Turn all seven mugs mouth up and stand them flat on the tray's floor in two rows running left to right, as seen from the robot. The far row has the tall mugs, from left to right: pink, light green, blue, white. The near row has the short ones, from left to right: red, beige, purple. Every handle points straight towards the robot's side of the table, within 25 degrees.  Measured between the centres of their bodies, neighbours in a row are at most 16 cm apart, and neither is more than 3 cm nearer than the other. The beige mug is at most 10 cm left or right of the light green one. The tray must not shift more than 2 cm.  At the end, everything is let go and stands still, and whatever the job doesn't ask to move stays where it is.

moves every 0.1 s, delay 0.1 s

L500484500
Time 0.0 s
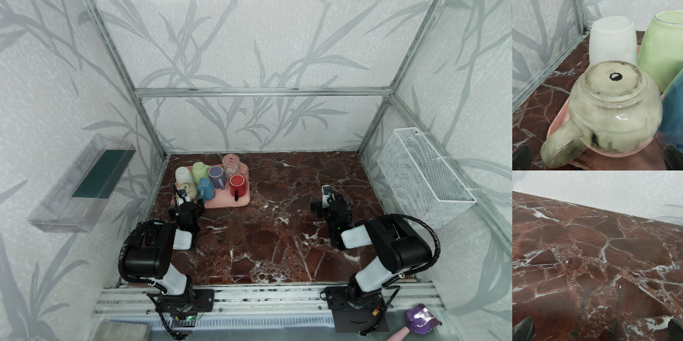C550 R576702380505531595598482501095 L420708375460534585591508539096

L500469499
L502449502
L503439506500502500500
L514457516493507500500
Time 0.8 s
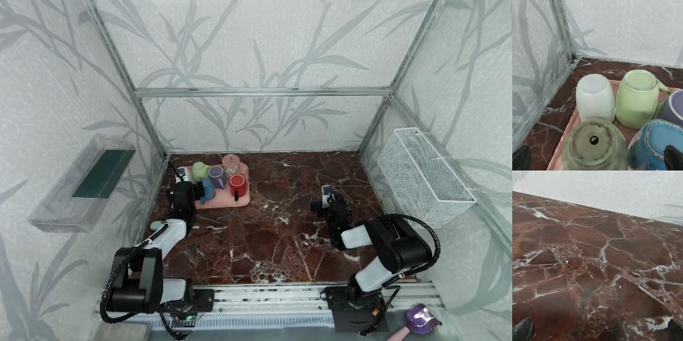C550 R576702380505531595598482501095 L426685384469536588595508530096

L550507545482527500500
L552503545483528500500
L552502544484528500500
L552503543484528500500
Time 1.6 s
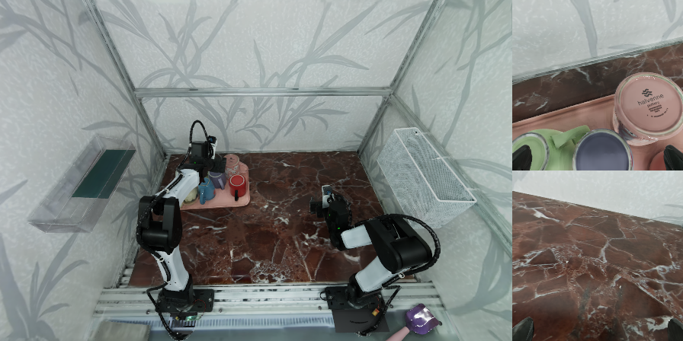C550 R576702380505531595598482501095 L453684418513561578597508477096

L545509525483525500500
L530512507486518501500
L518513495489512501500
L509514486491507501500
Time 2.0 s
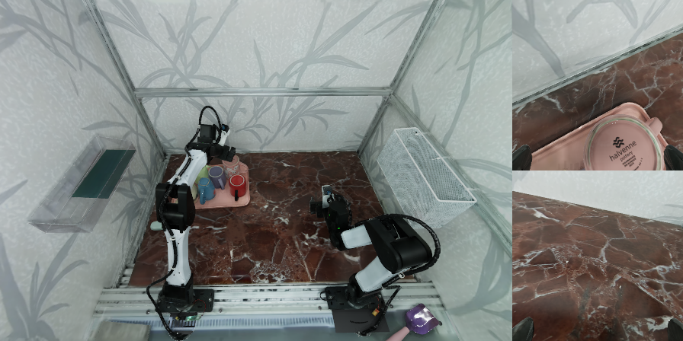C550 R576702380505531595598482501095 L464684428529570566590504456096

L506507492495505500500
L505503496498503500500
L505501499499503500500
L504500500
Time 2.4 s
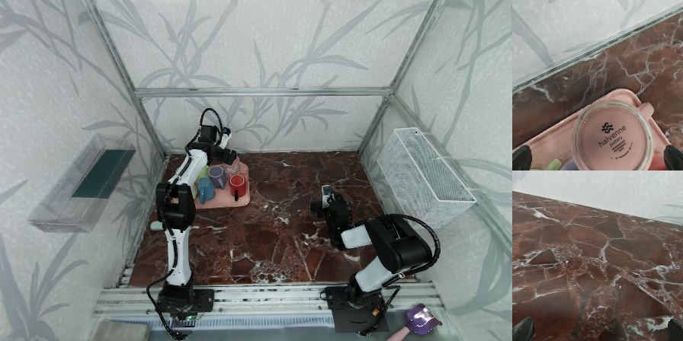C550 R576702380505531595598482501095 L465686425530573562589503454096

L504499501
L503501500
hold
hold
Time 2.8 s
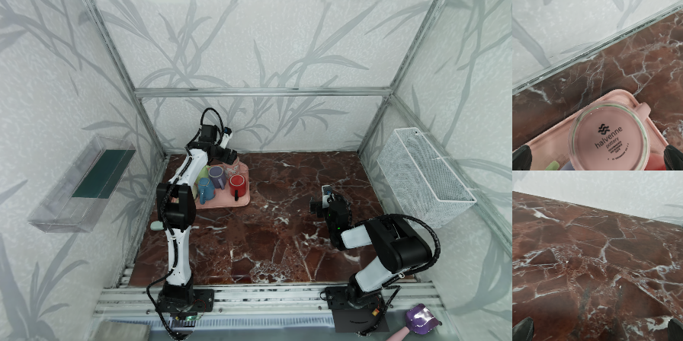C550 R576702380505531595598482501095 L466686426531572561588502452096

hold
hold
hold
R486493502495496511470 L502505502500501499500
R472486504491492522470 L505509503499502497500
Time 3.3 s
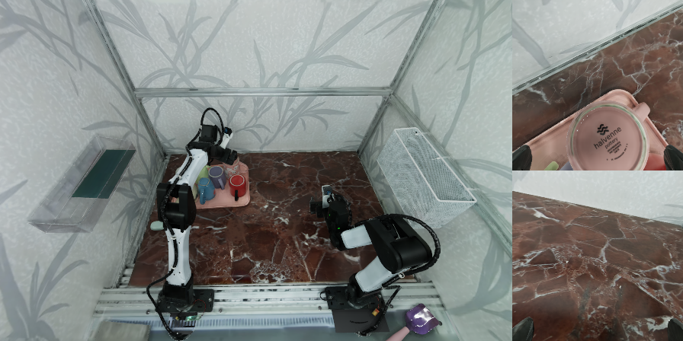C550 R576703380505532595598482501089 L466686426531573561588502452096

R456473507486488535484 L508515505499504496500
R444468507483484544500 L511518506499505495500
R439476502477482548500 L510521506499505496500
R436484497472480550500 L508523506498504497500
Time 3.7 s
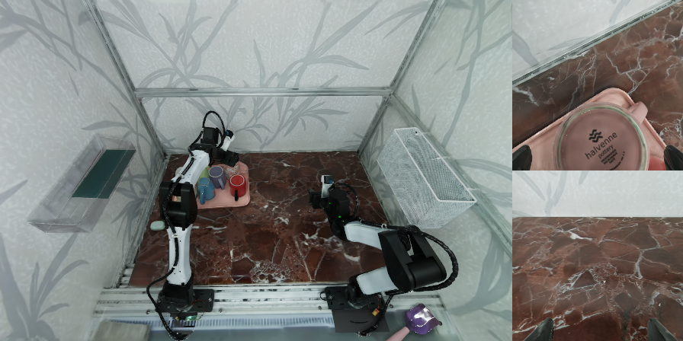C550 R563690385480537591597519514066 L468692426536574557586497449096

R436484494471479551500 L504524504497503499500
R435478496471479552500 L501525502496501500500
R435477497472479552500 L500513502
R435473498473478552500 L500502502
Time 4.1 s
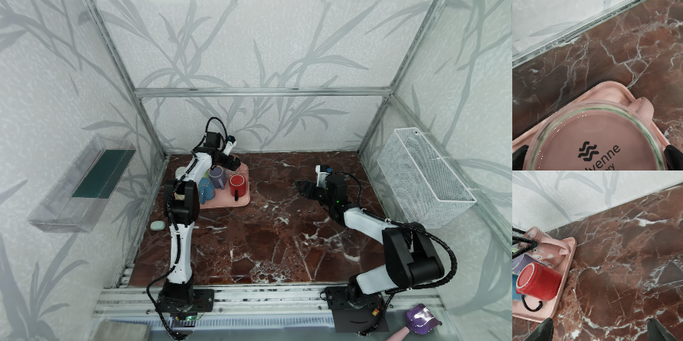C550 R548685386449540576576562519066 L469701426537576553585494448096

R436466498475479552500 L500495502
R434456500478479553500 L500494502
R439451501482480550500 L500494502
R446448502485482547500 L500494502
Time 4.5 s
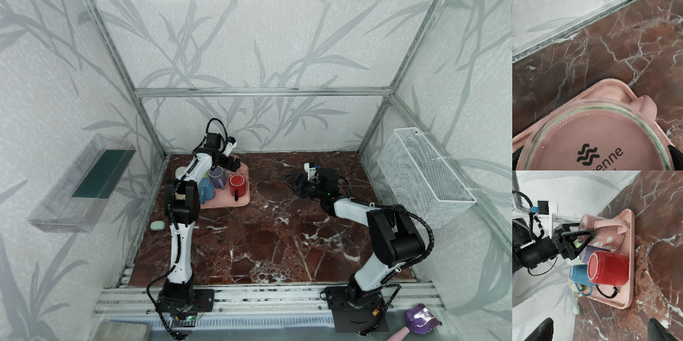C550 R527682388418522553528596504066 L469702426537577552585494448096

R466456500492488533500 L500494502
R482463499498492521500 L500494502
R494470498502496512500 L500495502502500500460
R498478500504498507500 L500496502502500500460
